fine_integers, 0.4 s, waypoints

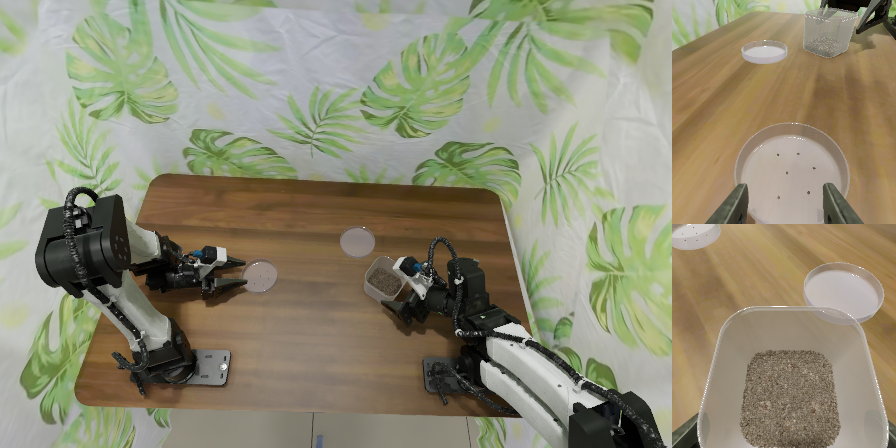R 182 -155 49, 45 70 -56, 84 -55 -1, 94. L 208 211 40, 22 -94 -27, -97 -23 1, 45. Camera -122 -2 835, 51 -1 -86, 3 -100 3
18226,-15468,4908,-21421,-11535,-11287,9400,20844,21150,4031,16034,-12601,12085,4507

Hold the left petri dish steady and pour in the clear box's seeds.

20034,-14204,4347,-21679,-11280,-11743,9400,20292,21043,2235,16169,-12953,11810,4371
